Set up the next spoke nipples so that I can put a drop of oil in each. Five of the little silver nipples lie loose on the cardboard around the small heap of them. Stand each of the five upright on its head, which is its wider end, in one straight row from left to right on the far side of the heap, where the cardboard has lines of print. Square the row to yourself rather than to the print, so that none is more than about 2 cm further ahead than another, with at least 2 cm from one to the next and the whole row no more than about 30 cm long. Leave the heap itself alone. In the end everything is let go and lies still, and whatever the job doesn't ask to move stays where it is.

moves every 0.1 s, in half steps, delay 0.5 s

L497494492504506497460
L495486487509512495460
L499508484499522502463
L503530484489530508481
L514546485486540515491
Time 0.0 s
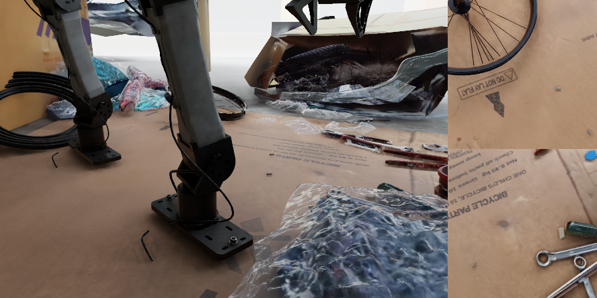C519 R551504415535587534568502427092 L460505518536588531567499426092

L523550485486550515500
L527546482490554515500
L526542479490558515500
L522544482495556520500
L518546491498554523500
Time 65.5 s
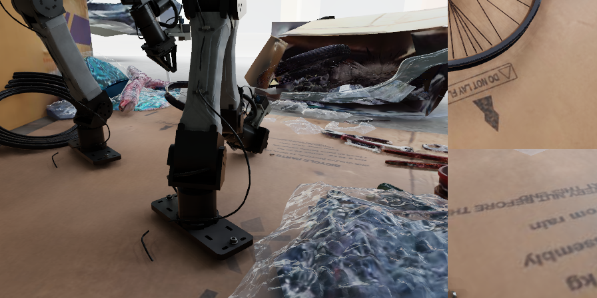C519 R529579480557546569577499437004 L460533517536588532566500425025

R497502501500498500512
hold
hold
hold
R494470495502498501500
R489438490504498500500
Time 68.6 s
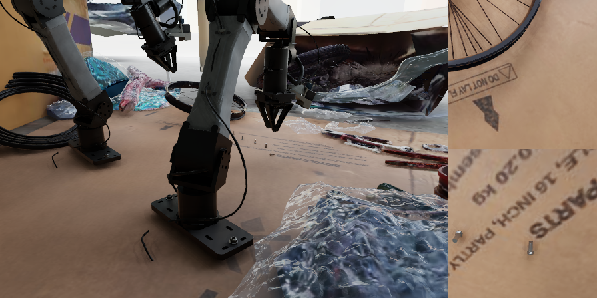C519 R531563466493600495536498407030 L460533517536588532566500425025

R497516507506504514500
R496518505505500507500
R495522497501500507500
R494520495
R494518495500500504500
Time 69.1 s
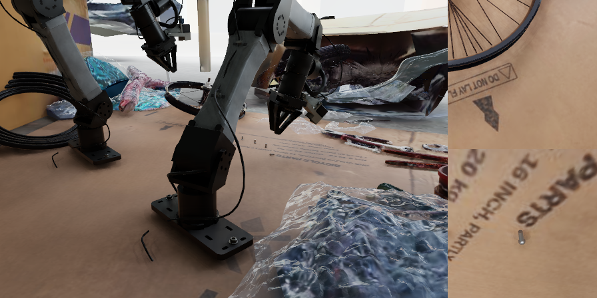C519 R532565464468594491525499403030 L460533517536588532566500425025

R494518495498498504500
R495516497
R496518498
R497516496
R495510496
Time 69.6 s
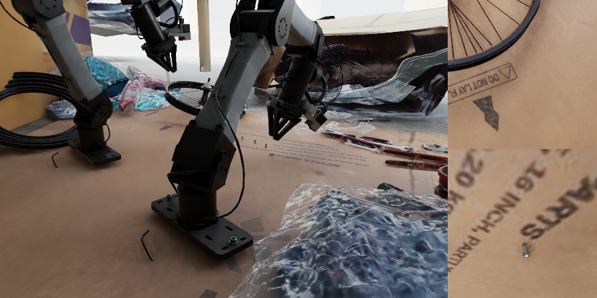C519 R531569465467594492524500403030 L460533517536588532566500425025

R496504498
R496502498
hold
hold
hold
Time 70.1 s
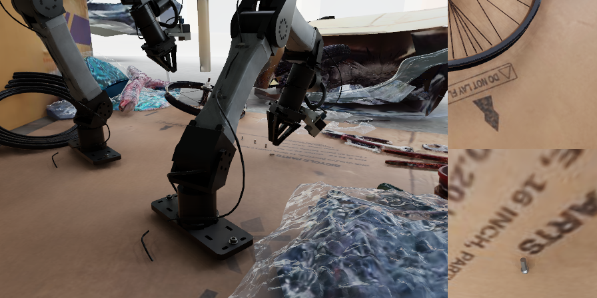C519 R531572464466594491524499403030 L460533517536588532566500425025

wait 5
R505500513505490498500
R513502524510480494500
R509510518506480496500
R506512512504484495500
R503510504502490496500
R503510499501492498500
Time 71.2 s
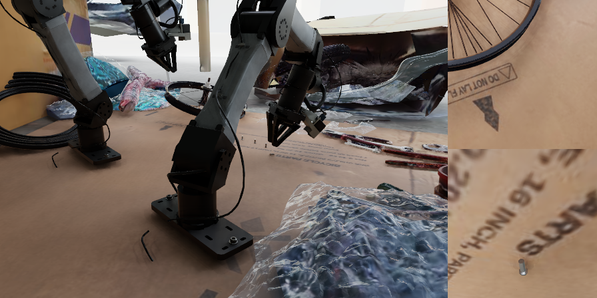C519 R531573464466593490525499403030 L460533517536588532567500425025

R499512493498494499500
R498512490496494498500
R499514493496498498500
R502514496497500496500
R503516499
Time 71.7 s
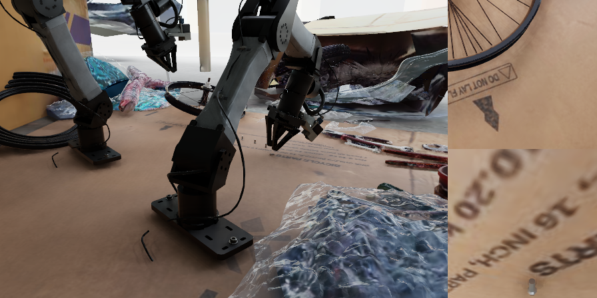C519 R531576465466593490533502406030 L460533517536588532567500425025

R504514497495502496500
R504508497
R504504497
hold
hold
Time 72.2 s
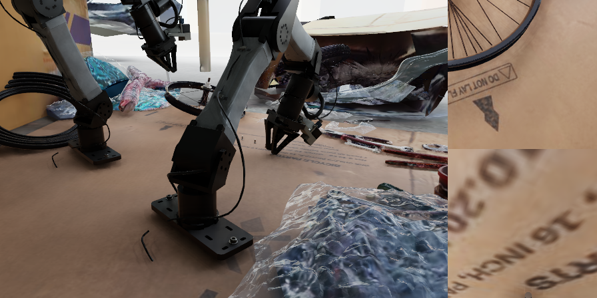C519 R530578465465593489534502406030 L460533517536588532567500425025

hold
hold
hold
hold
hold
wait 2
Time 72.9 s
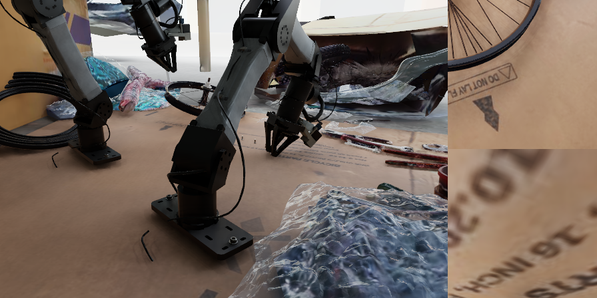C519 R530579464465593489534501406030 L460533517536588532567500425025

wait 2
R501500498499500497495
R503500499499500497495
R501500498499500497495
R500500500500500500495
R500500500500500500495
R500500500500500500495
R500500500500500500495
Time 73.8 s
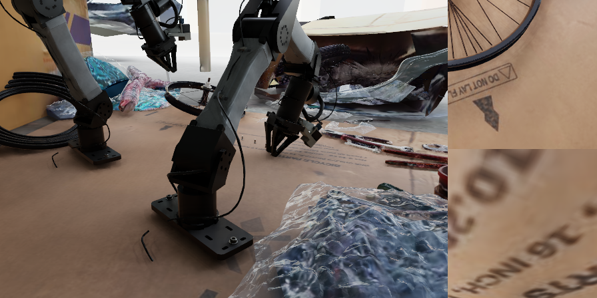C519 R530579464466593488533500406026 L460533517536588532567500425025

R500500500500500500495
R500500500500500500495
R500500500500500500495
R500500500500500500495
R500500500500500500495
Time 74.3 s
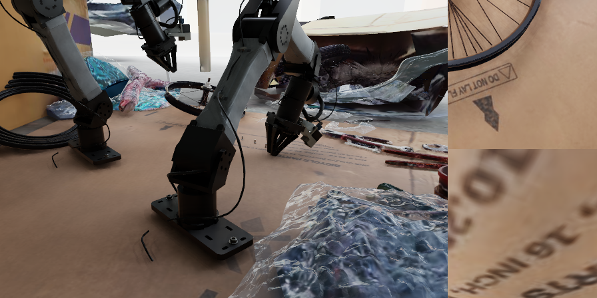C519 R531579464466593488533500406018 L460533517536588532567500425025

R500500500500500500495
R499500502500500500495
hold
hold
hold
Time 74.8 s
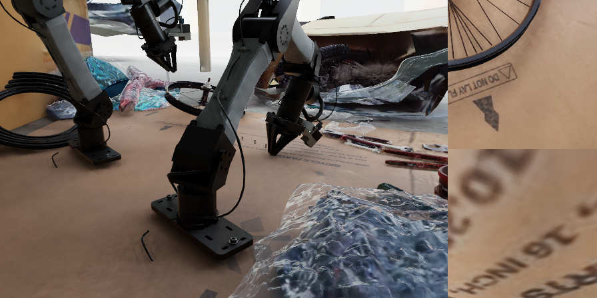C519 R531579464466593487533499406009 L460533517536588532567500425025

R506450512509500495509
R510402520516498490500
R512406521521490479500
R513420520526482468500
R512434512526476459500
R509446500523474458500
R512454497521474457500
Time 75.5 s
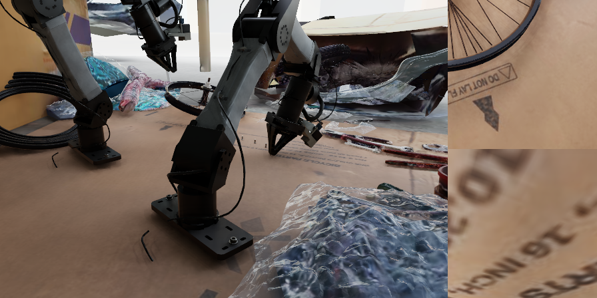C519 R530578464466593486533498406004 L460533517536588532567500425025

R517454497522474455500
R519452498524474456500
R517452497524474456500
R517454497524474456500
R517456497526474455500
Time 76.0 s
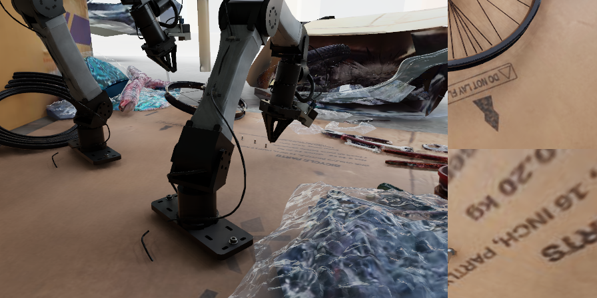C519 R531572467487599498545504411005 L460533517536588532567500425025

R517458497525474457500
R516458494525474457500
R515460496527474458500
R513462495526474459500
R513464495528474460500
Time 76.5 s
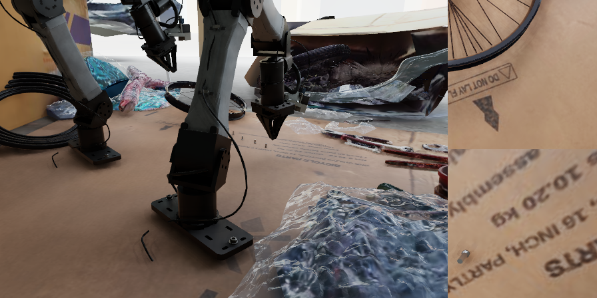C519 R532570469513598515559505420005 L460533517536588532567500425025

R511466496527474462500
R512468494528474465500
R513470495531474468500
R513472495531474468500
R511476496530472470500
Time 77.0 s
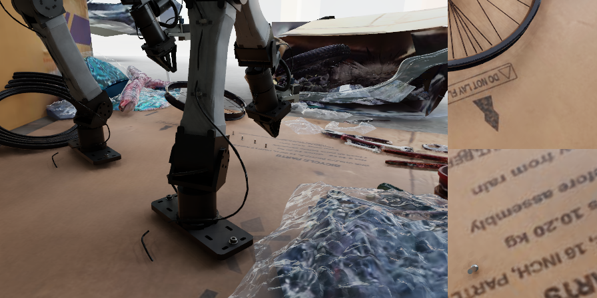C519 R534569470530588536571505429005 L460533517536588532567500425025

R508500493526472475500
R503520490519472478500
R498528490507478486500
R495532491505478489500
R500510500516480485500
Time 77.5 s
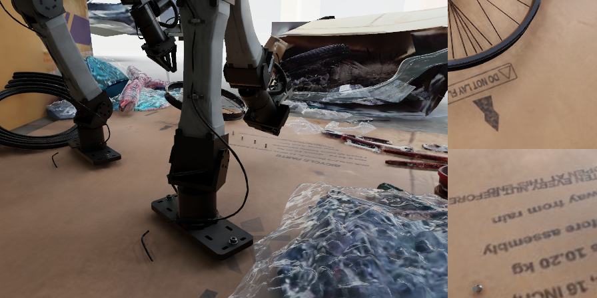C519 R536568472541566563582503443005 L460533517536588532567500425025

R502510501518482486500
R499524497512482490500
R500528496504486495500
R500524496501490498500
R501514498501494498500
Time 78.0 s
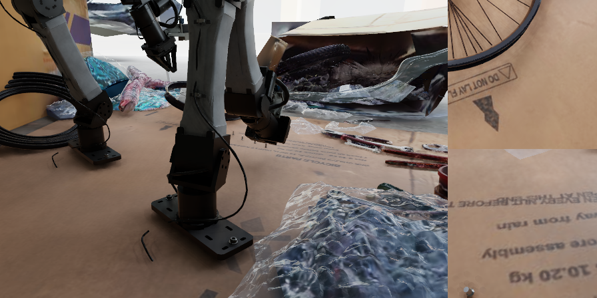C519 R537570472540549577589501454005 L460533517536588532567500425025

R503504499
R503504499
R502504501501500498500
R502504501
R501502503
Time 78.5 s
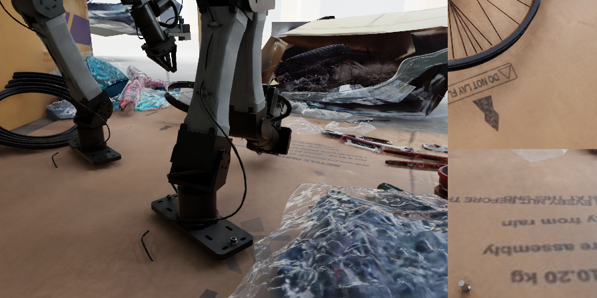C519 R536576472536545582591500459005 L460533517536588532567500425025

R501500503
hold
hold
hold
hold
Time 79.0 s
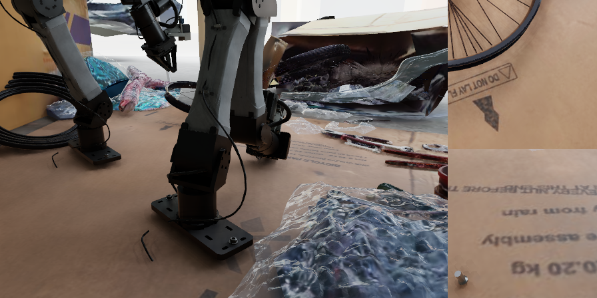C519 R536579472536545582591500459005 L460533517536588532567500425025

R500500500500502500522
R500500500500502500522
R500500500500500500511
hold
hold
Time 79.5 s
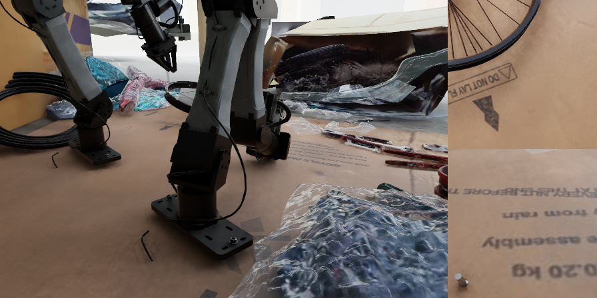C519 R536579472536544582591500459005 L460533517536588532567500425025

hold
R498470495502500501500
R494440488504500500500
R487414472503500499500
R484392464505500498500
R482362460500500500500
R481346457494500504500
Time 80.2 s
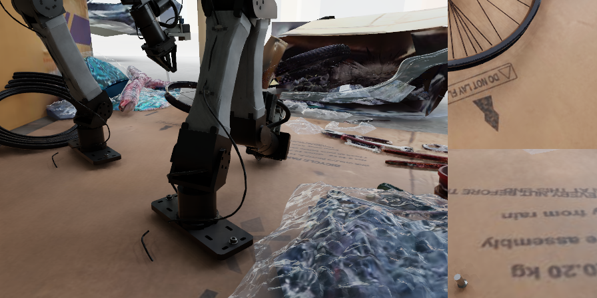C519 R536579472537544582591500459026 L460533517536588532567500425025

R479346452491500505500
R480348455494500504500
R481380457491500505500
R483404465494500504500
R489420477497500501500
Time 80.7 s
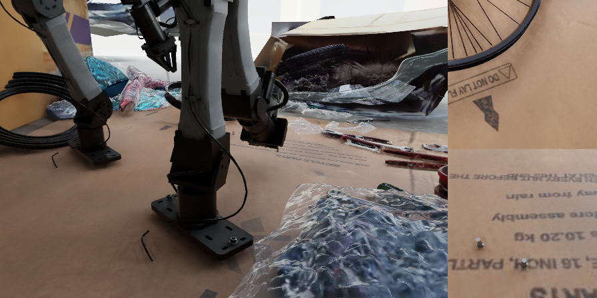C519 R530567458533561572591500459026 L460533517536588532567500425026

R492428480502500501500
R498438495508500497500
R504446506512500494500
R504456511512500494500
R505460509511500496500
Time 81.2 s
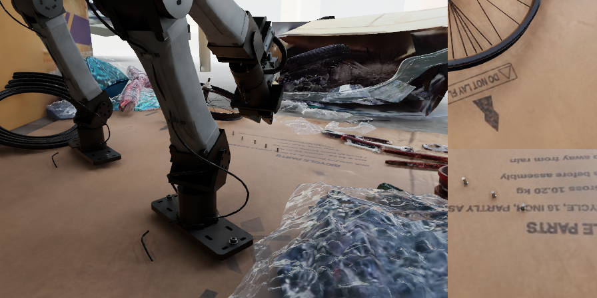C519 R524552446527574561591500459026 L460533517536588532567500425026

R503472508508500497500
R503480508508500497500
R504488506505500498500
R502494505503500499500
R503500504
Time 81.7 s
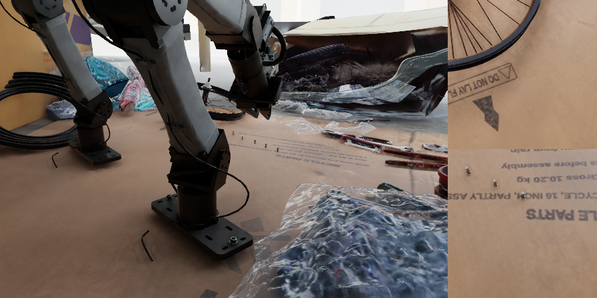C519 R523549443526577559591500459026 L460533517536588532567500425026

R501502503502500501500
R502506501
R500512500499500502500
R500508500
hold
R502494501
R502492501
R502492501
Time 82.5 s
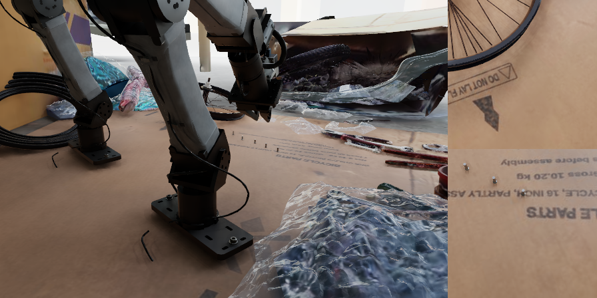C519 R523552444526578557591500459026 L460533517536588532567500425026

R499492502
R499492502
R502492501
R502492501
R501492503
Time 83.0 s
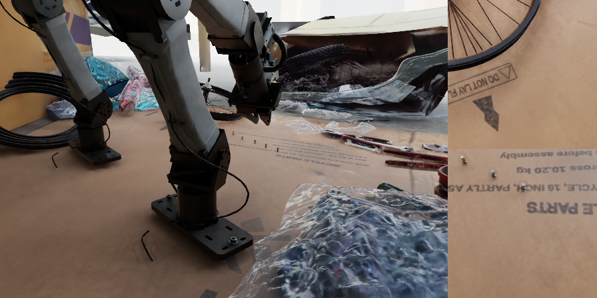C519 R523553443525579556591500459026 L460533517536588532567500425026

R501492503
R502492501
R502492501
R502492501
R499492502
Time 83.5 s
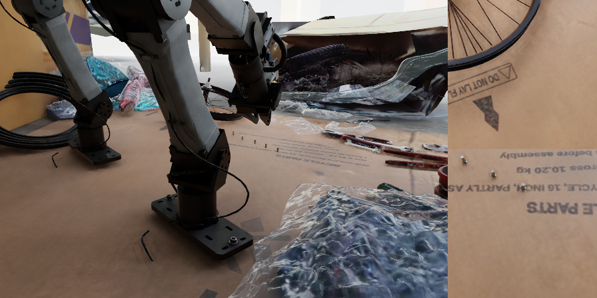C519 R523553443525579556591500459026 L460533517536588532567500425026

R499492502
R502492501
R502492501
R501492503
R499492502
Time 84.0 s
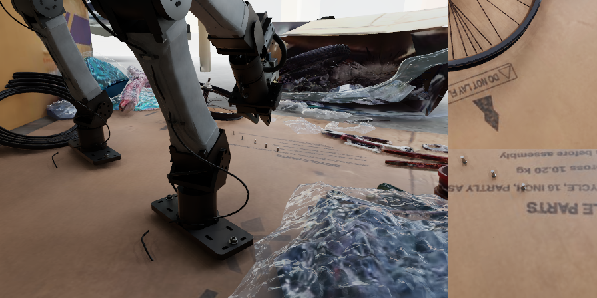C519 R523553443525579556591500459026 L460533517536588532567500425026

R500492500
R502492501
R502492501
R500492500
R499492502
R499492502
R502490501
R502492501
R502490501
R499490502
R499492502
R502490501
R502490501
R499490502
R499490502
R502490501
R502490501
R501490503
R499490502
R499492502
R502490501
R502492501
R502490501
R499490502
R499490502
R502492501
R502490501
R501490503
R499490502
R499490502
R502490501
R502490501
R502490501
R499490502
done
